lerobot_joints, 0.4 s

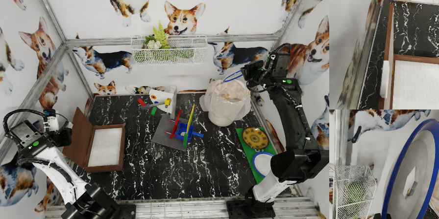R joints -5 95 110 -38 -12 73, 492 -303 407, 90 15 -41, -36 -27 -89, 4. L joints 50 69 70 -48 32 28, 269 487 282, 77 10 -63, 14 -99 2, 39. Camera -128 69 894, 63 -1 -77, -3 -100 -1
{"right_j1.pos": -4.8, "right_j2.pos": 95.2, "right_j3.pos": 109.8, "right_j4.pos": -37.6, "right_j5.pos": -12.5, "right_j6.pos": 73.3, "right_grip.pos": 5, "left_j1.pos": 49.7, "left_j2.pos": 68.7, "left_j3.pos": 70.1, "left_j4.pos": -48.3, "left_j5.pos": 31.5, "left_j6.pos": 28.0, "left_grip.pos": 42}

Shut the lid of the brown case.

{"right_j1.pos": -3.0, "right_j2.pos": 100.7, "right_j3.pos": 112.7, "right_j4.pos": -44.9, "right_j5.pos": -8.4, "right_j6.pos": 71.3, "right_grip.pos": 0, "left_j1.pos": 45.0, "left_j2.pos": 72.6, "left_j3.pos": 67.0, "left_j4.pos": -39.1, "left_j5.pos": 28.3, "left_j6.pos": 24.3, "left_grip.pos": 43}
